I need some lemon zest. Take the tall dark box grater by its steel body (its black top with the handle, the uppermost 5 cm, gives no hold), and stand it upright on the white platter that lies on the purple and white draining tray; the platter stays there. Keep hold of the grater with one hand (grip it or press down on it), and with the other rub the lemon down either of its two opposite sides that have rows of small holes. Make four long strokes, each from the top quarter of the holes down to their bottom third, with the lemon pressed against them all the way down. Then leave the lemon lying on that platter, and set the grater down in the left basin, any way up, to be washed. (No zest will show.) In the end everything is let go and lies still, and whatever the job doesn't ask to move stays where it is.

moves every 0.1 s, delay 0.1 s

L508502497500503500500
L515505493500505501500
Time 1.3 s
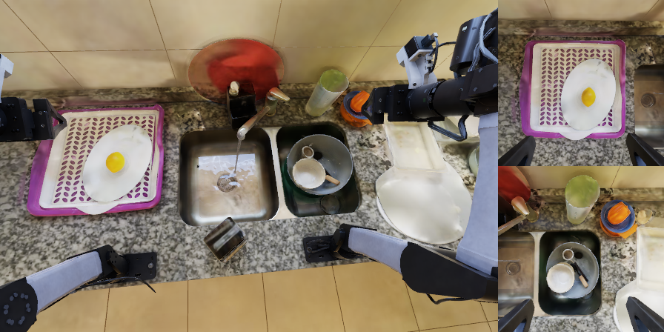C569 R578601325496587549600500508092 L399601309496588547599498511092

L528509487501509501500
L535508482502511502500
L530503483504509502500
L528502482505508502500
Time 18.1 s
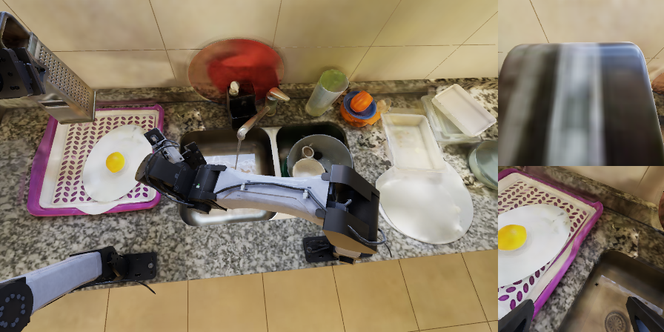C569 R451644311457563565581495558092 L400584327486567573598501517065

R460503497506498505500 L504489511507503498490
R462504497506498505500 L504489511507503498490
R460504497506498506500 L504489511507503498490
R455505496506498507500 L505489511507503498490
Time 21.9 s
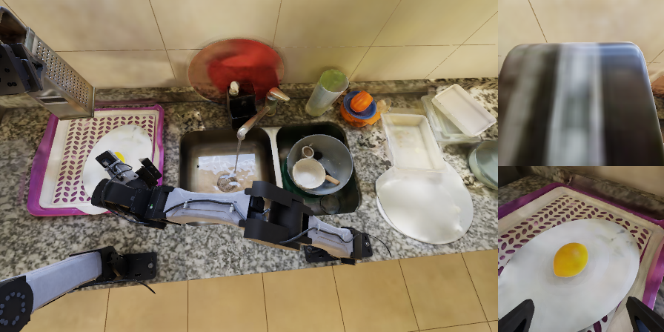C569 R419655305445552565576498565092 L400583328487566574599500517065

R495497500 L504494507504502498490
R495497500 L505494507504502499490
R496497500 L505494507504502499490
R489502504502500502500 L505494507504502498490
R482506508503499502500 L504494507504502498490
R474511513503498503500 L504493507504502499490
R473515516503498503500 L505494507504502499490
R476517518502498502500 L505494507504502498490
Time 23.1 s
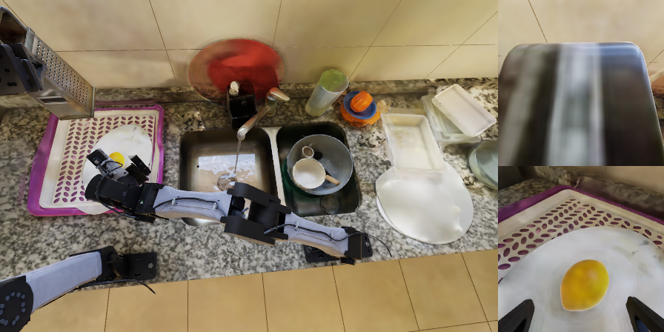C569 R408662311442548566574498567092 L400583328487566574599500517065

R494524513498498494500 L504494507504502498490
R495524511498498494500 L505494507504502499490
R497524511498498494500 L505494507504502499490
R500520508498499495460 L504494507504502499490
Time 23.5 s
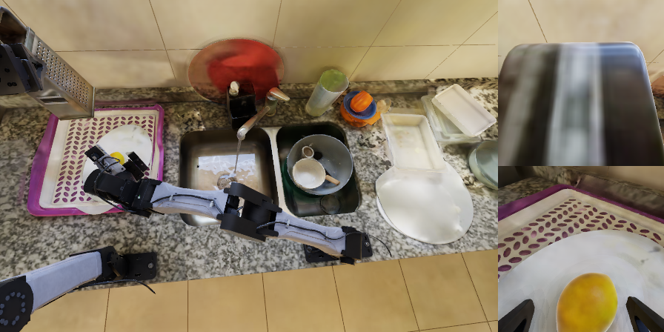C569 R404665315442548566574498567092 L400583328487566574599500517065

R503516505498499495460 L504494507504502498490
R503513503498499496460 L504494507504502498490
R503511502498499496460 L505494507504502499490
R503511502498499496460 L505494507504502499490
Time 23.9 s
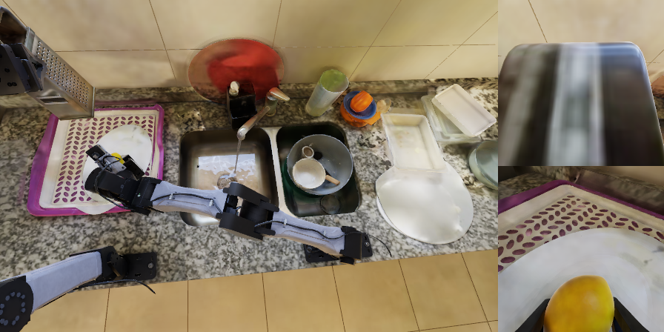C569 R404667316442548566574497567055 L400583328487566574599500517065

R503511502498499496460 L505494507504502498490
R503511502498499496490 L504494507504502498490
R499489501500500502490 L504494507504502498490
R495467501501501507490 L505494507504502499490
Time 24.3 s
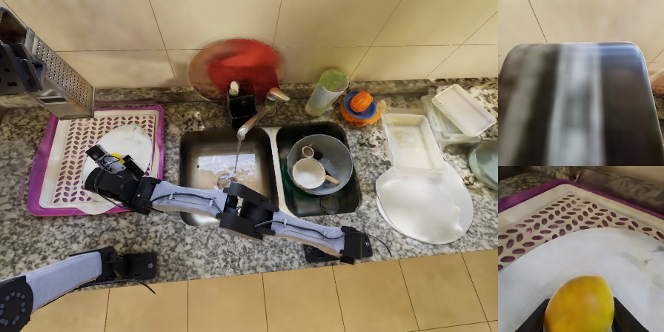C569 R404667316442549566574497567055 L400583328487566574599500517065

R497444502502499509490 L505494507504502499490
R500422505503497512490 L505494507504502498490
R501423505503498512490 L504494507504502498490
R498427504503498512490 L504494507504502498490
R507438506504491512490 L505494507504502499490
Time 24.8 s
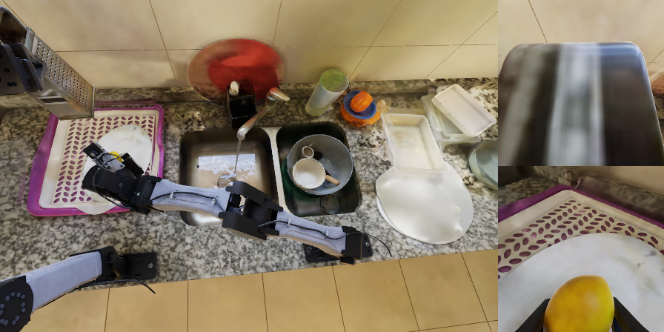C569 R404661315441548565573498568055 L400583328487566574599500517065

R520454506504484510490 L505494507504502499490
R529460507505478510490 L505494507504502498490
R525448510507476516490 L504494507504502498490
R519439507508473519490 L504494507504502499490
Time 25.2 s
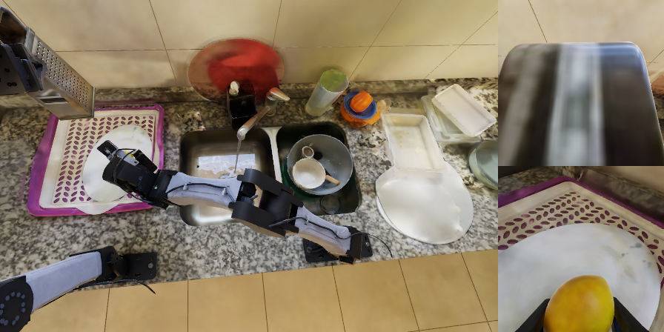C569 R415663316436552556564496577055 L400583328487566574599500517065

R517437501508471520490 L505494507504502499490
R516440497508470519490 L505494507504502498490
R518444495508469518490 L504494507504502498490
R521442495508469518490 L504494507504502499490
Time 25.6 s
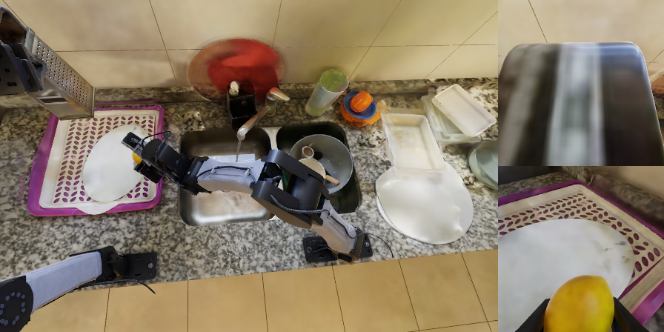C569 R426660319422548540546500589055 L400583328487566574599500517065

R524439495508469518490 L505494507504502499490
R526425495508470520490 L505494507504502499490
R514428492508477519490 L504494507504502498490
R516422491508477519490 L504494507504502498490
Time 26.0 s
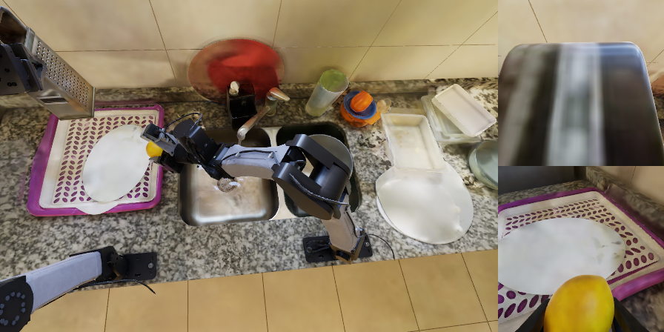C569 R435657321413544523527503596055 L400583328487566574599500517065

R516426490507478518490 L504494507504502499490
R522430488505477516490 L505494507504502499490
R521440492504481514490 L504493507504502499490
R518450491503484511490 L504494507504502498490
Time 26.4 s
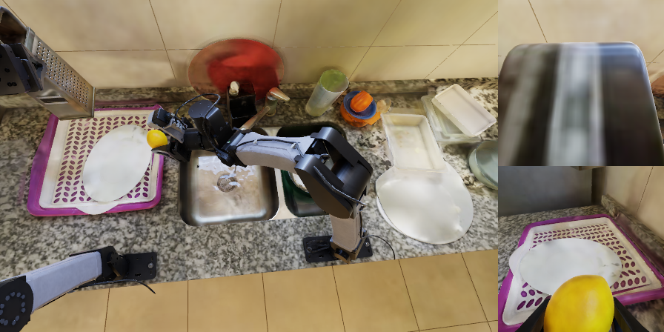C569 R441640323405531508509504600055 L400583328487566574599500517065

R511464486503487508490 L504494507504502499490
R507472486502490506490 L505494507504502499490
R505475487502493505490 L505494507504502498490
R505476489502494505490 L504494507504502498490
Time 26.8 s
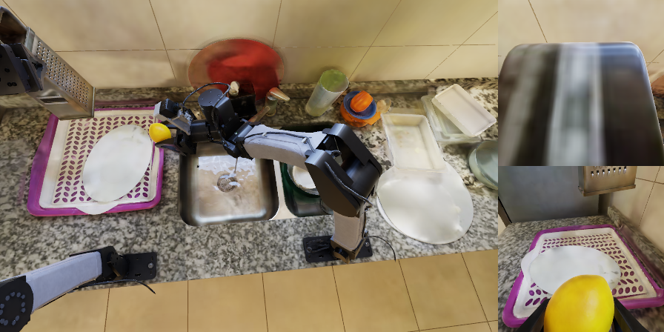C569 R443636323404526501502504600055 L400583328487566574599500517065

R504476490503495505490 L504494507504502499490
R504476491503495505490 L505494507504502499490
R504476491503496505490 L504494507504502498490
R504476491503496505490 L504494507504502498490
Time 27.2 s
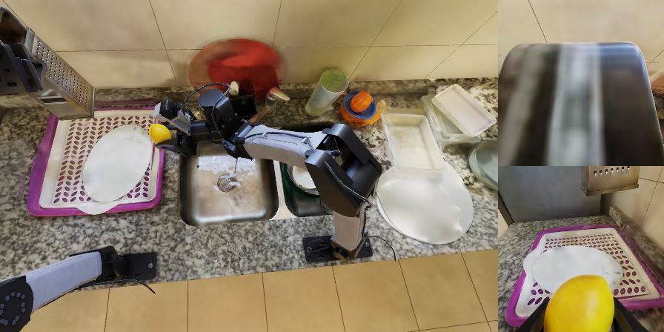C569 R443636322403526500501504600055 L400583328487566574599500517065

R504476492503496505490 L505494507504502499490
R504474493503496505490 L505494507504502499490
R504474493503496505490 L505494507504502499490
R504474492503496505490 L504494507504502498490
R504474492503496505490 L504494507504502498490
R504474492503496505490 L504494507504502499490
R504474493503496505490 L504494507504502499490
R504474492503496505490 L504495507504502498490
